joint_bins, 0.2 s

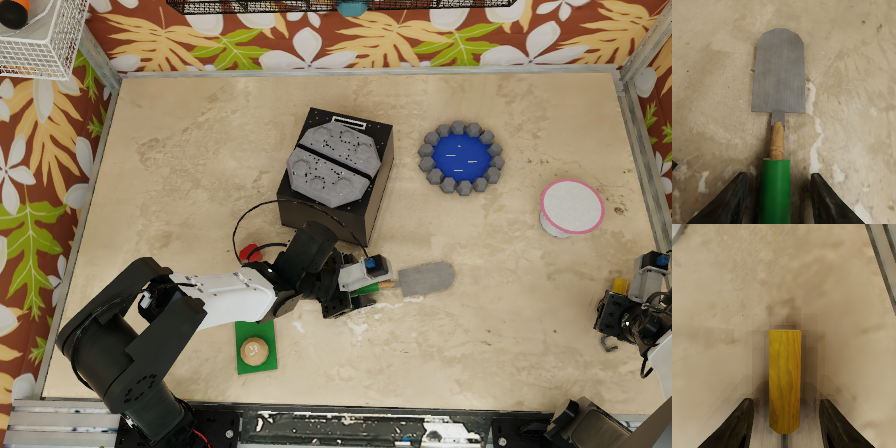R joints -39 72 23 -15 -10 -18, 212 -440 17, 43 -15 -89, -31 -95 1, 49. L joints -40 104 41 11 27 29, 246 -5 16, 12 -70 -70, -98 -19 2, 49. Camera 3 0 866, 40 6 -91, 3 -100 -5

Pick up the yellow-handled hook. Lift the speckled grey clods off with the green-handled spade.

128 128 128 128 128 128 137 128 129 129 128 128 128 133
